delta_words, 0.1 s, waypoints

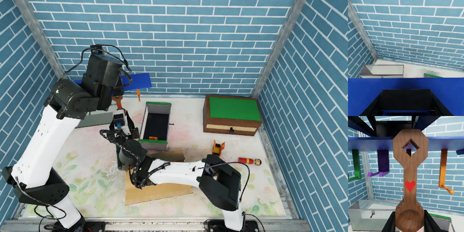R -177 530 441, -22 -19 96, 97 2 23, 33. L -212 412 497, -20 40 89, 98 1 21, 56. Camera 875, 2 77 64, 100 -2 0

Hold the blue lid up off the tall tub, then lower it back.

R left 3 down 8 away 7 cw 1 tipright 1 close 33 L left 4 up 7 near 4 tipaway 1 ccw 1 tipright 1 close 42
